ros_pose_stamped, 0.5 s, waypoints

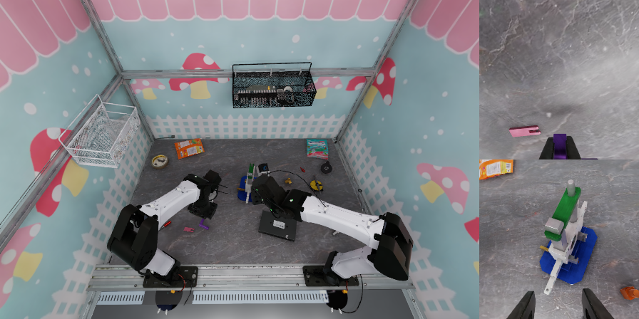R 288 -31 180, 72 27 -65, 25 -96 -12, 42. L 217 192 69, -1 5 -100, -38 -92 -4, 10. Camera -125 46 876, 63 -1 -78, -1 -100 0
right_pose: {position: {x: 0.2881, y: -0.0310, z: 0.1803}, orientation: {x: -0.903, y: -0.090, z: -0.407, w: 0.106}}
right_gripper: {position: 0.0420}
left_pose: {position: {x: 0.2172, y: 0.1924, z: 0.0695}, orientation: {x: -0.981, y: 0.193, z: 0.010, w: 0.024}}
left_gripper: {position: 0.0096}

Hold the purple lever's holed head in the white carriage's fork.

right_pose: {position: {x: 0.2804, y: 0.0051, z: 0.1739}, orientation: {x: -0.909, y: -0.212, z: -0.310, w: 0.181}}
right_gripper: {position: 0.0424}
left_pose: {position: {x: 0.2629, y: 0.1730, z: 0.1273}, orientation: {x: -0.983, y: 0.144, z: -0.113, w: 0.002}}
left_gripper: {position: 0.0000}
